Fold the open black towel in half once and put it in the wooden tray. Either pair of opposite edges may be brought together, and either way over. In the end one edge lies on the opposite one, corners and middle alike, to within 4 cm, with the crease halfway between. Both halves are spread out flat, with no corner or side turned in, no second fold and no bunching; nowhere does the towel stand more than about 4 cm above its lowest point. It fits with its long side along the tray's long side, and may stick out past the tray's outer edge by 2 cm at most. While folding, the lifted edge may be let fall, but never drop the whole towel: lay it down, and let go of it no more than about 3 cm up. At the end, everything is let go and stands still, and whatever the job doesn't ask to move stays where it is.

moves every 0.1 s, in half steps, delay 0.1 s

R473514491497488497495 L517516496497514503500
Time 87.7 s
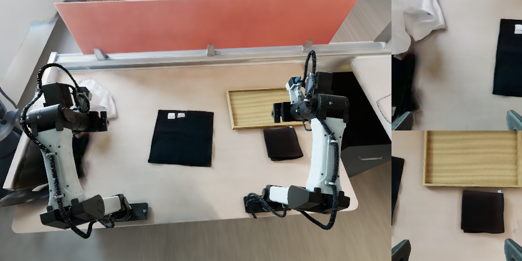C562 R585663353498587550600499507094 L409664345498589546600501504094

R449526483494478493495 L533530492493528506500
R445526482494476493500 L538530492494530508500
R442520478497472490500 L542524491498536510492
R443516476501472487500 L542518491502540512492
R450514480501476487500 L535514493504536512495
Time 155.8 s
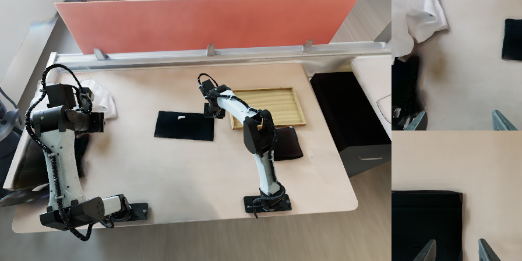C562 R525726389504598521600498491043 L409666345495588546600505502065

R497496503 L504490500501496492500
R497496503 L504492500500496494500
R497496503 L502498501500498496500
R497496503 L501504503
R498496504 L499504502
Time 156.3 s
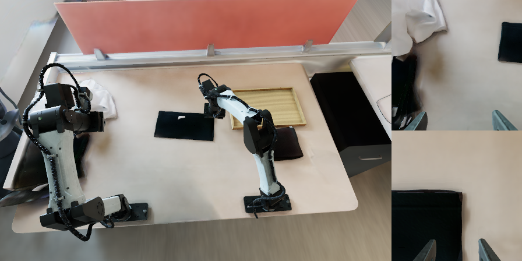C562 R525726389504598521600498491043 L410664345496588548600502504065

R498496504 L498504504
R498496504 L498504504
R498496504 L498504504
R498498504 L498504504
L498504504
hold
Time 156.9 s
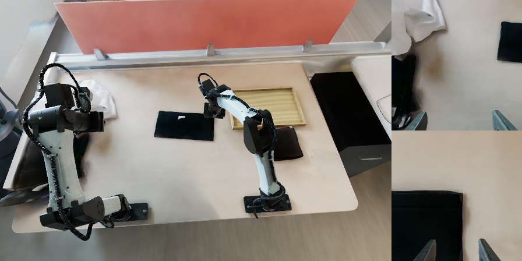C562 R525726389504598521600498491043 L410664345497588547600502504065

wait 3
R503520499
R505536498502496501500
R508548497
R508554497
R503548503502494501500
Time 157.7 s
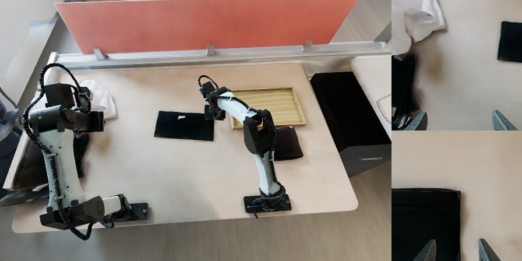C562 R525729387504598521600498491043 L410664345497588547600502504065

R501542507502494501500
R502540505
R504538502
R507542499
R507546499
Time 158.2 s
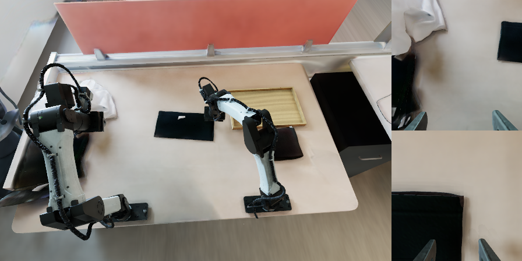C562 R525732388503597523600499493043 L410664345497588547600502504065

R507544499498496499500
R508546497
R508546497
R508540497496498498474
R507538499496498498474
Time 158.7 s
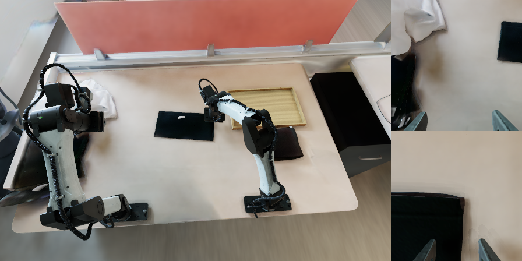C562 R525734388502597523600499494037 L410664345497588547600502504065

R508538497496498498487
R509538495
R509538495
R509538495494498498500
R506532496494500498493
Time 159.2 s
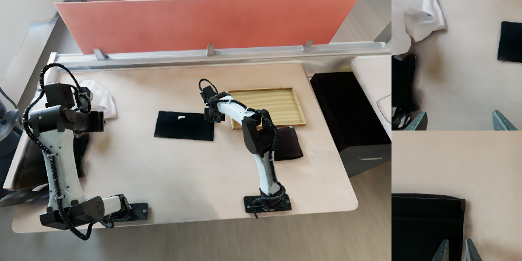C562 R525735388502597524600499495018 L410664345497588547600502504065

R505526498496500500493
R504526495
R503524493
R503520493
R503518493
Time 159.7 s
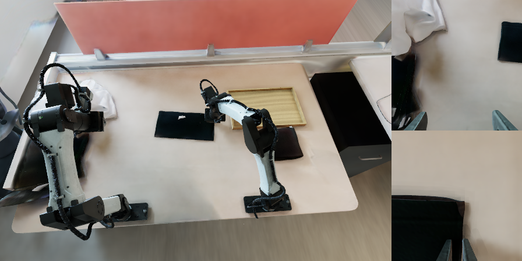C562 R525736389501597524600500495012 L410664345497588547600502504065

R502516494
R502514494
R502512494
R502510494
R502510494
R502508494497500497488
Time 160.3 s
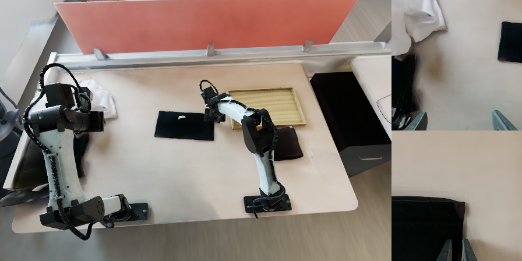C562 R525737389501597524600500495012 L410664345497588547600502504065

R502508494497500497488
R502508494496500498492
R502508494496500498492
R500506494496500498492
R502506494
R502506494
R502506496
R502506496
R502506496
R502506496
R502506496
R502506496
R502506496
R502506496
R502506496
R502506496
R502506496
R507486499
R514466502497500497492
R531440508502498494492
R547414517507498492492
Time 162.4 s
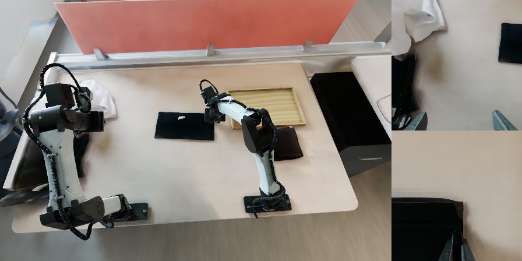C562 R526737389501597523600500495009 L410664345497588547600502504065

R571392531513496488492
R591368546521496487492
R571374542522496488492
R567370547526496489492
R560368548528492490492
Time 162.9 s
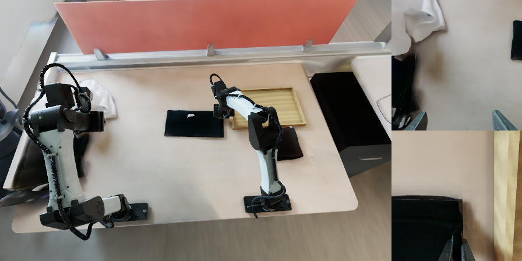C562 R539733394507597521600494496009 L410664345497588547600502504065

R565366553528492490492
R552374543527494492492
R561378547528496490492
R566384549526494489492
R579384556527494487492
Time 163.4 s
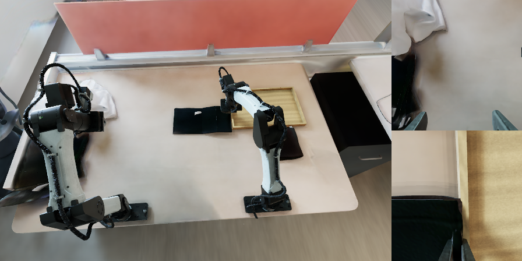C562 R547729399509597524600490501009 L410664345497588547600502504065

R596386565526498485492
R587398551524502484492
R582412547519500484492
R569428541514494482492
R573432543514492482492
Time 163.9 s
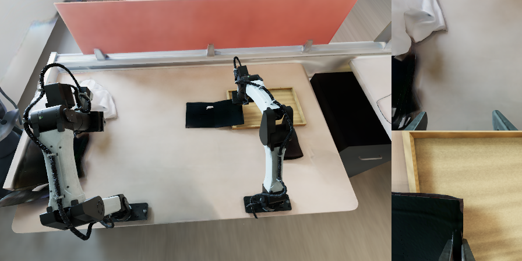C562 R562721408513594530599486501009 L410664345497588547600502504065

R586440544512494481492
R595444537512496481492
R598446536513496479492
R595446532513496479492
R591444535513496479492
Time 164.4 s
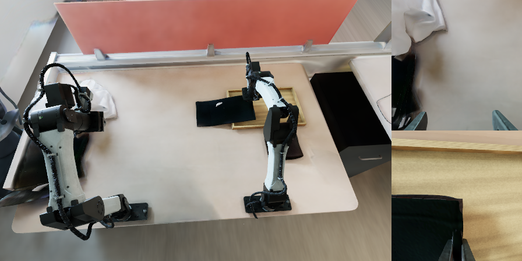C562 R577721413518594530598480505009 L410664345497588547600502504065

R593444538515496480492
R596446535516498483492
R597448533515498485492
R598448536517498485492
R597450538516498487492
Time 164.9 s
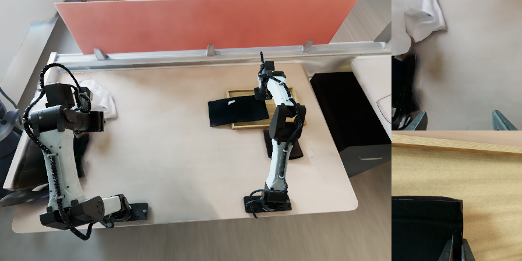C562 R595723415523593528596475507009 L410664345497588547600502504065

R590452535517498490492
R587458536515498491492
R583464534514498493492
R583468536511498494492
R582474527510498496492
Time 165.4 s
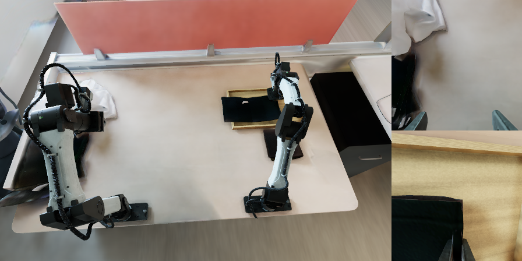C562 R613727417526593527596471506009 L410664345497588547600502504065

R579478524512498496492
R569478515512496498492
R547466522514496497492
R539460531517494496492
R535460536518494494492
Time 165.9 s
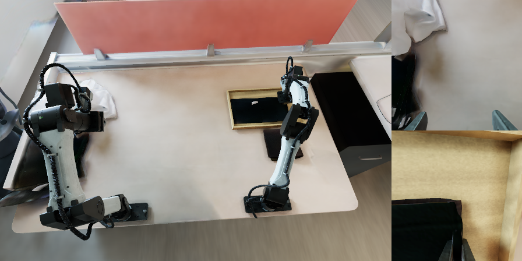C562 R627733416526594524596472505009 L410664345497588547600502504065

R536464534517496496492
R537468530517498496492
R533468524515500495492
R526468521515500495492
R521470522512500496492
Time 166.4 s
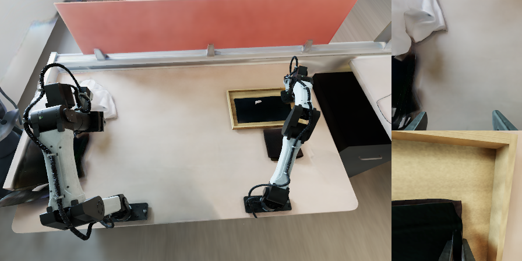C562 R632734418526593526596471506009 L410664345497588547600502504065

R523474522512500496492
R524476521512500496492
R525480517510500497492
R525480517510500497492
R522480515510500497492
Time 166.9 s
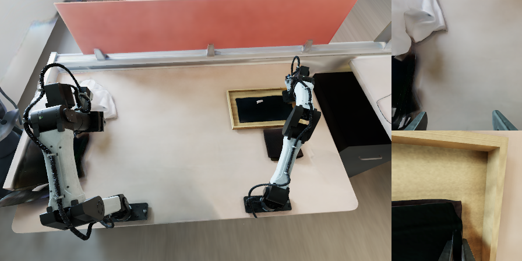C562 R635734419527592528595471506009 L410664345497588547600502504065

R514480512509500499492
R511480511509500499492
R508480512507500499492
R508480512507500499492
R510480513507500499492
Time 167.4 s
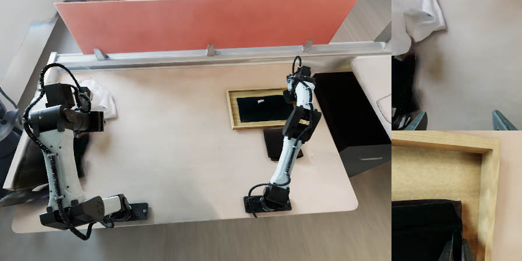C562 R636734419527592528595471506009 L410664345497588547600502504065

R509480510507500499492
R505482509507500499492
R501484507
R501484507
R500484506
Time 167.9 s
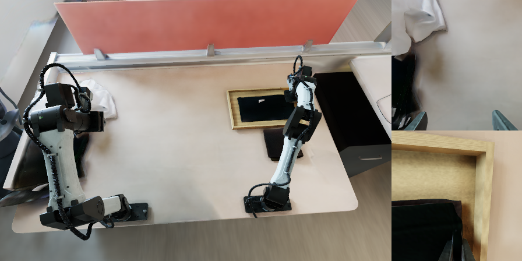C562 R637734420527592530595470506009 L410664345497588547600502504065

R500486506
R500486504
R498488504
R497488501
R497488501
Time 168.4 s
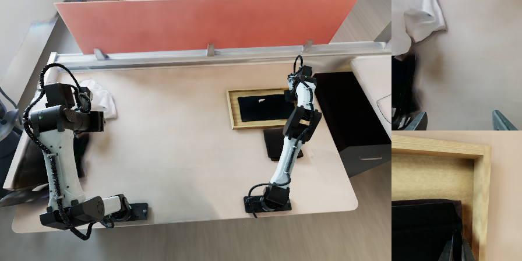C562 R637734421527591531595470506009 L410664345497588547600502504065

R497488501
R497488501
R498488499
R498488499
R498488499
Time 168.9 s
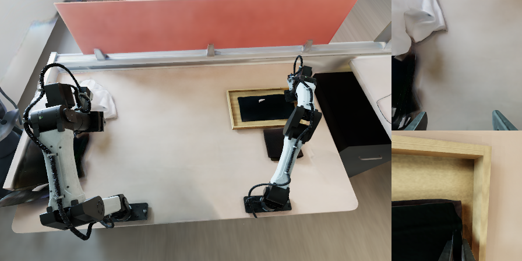C562 R637734421527591531595470505009 L410664345497588547600502504065

R498490499
R498492499
R498492499
R500492500
R500494500
R500494500
R500494500
R500494500
R500494500
R500494500
R500494500
R500496500
R500494500
R500496500
R500496500
hold
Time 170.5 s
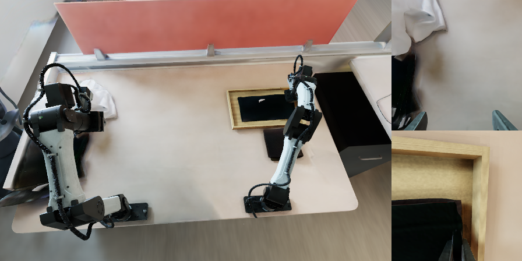C562 R637733420527591531595470506009 L410664345497588547600502504065

hold
R499496502500500500516
R499496502500500500516
R501498503500500500512
R500508500
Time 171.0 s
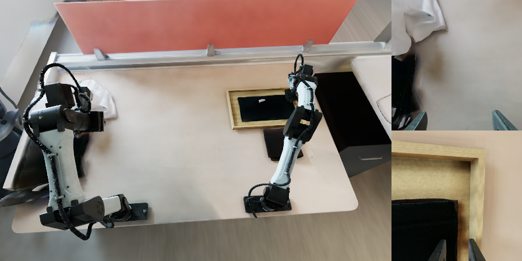C562 R637732421527591532595470505023 L410664345497588547600502504065

R499510497
R499512497
R498484499
R499458497
R491430485505500509510
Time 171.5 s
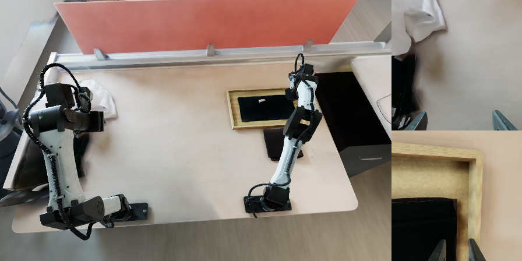C562 R637728421528591532595469505023 L410664345497588547600502504065

R479434466506498518510
R465448438503498525514
R465424434508498527510
R465406438517500527514
R464400446524500527510
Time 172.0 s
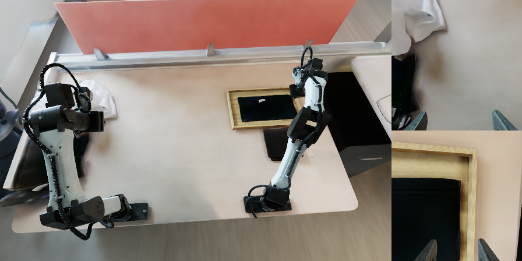C562 R633712413518591536597478506044 L410664345497588547600502504065

R459414442521500528514
R457422446520498530510
R456430445519498532514
R453432440518498531510
R465460458511500526505
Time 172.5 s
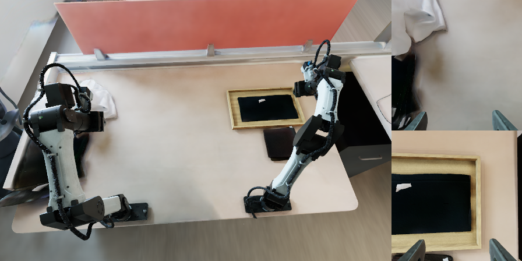C562 R626691401505587549599491505067 L410664345497588547600502504065

R477486478505500519500
R487512495499500513500
R493530497495500511500
R495530496494502510500
R497530497494502508500
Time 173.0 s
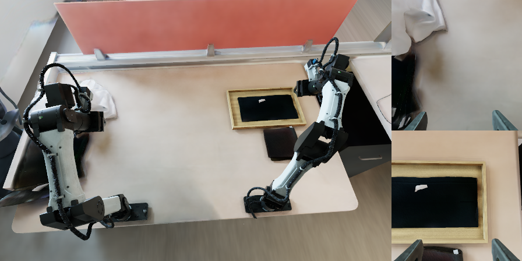C562 R622684397499584554600497506069 L410664345497588547600502504065

R499524497495502507500
R502518501
R503512503
R503510503
R501510503
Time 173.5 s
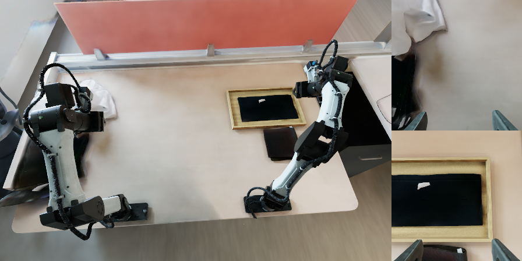C562 R622686397497585553600500505069 L410664345497588547600502504065

R501510503
R503510503
R501510503
R501508503
hold
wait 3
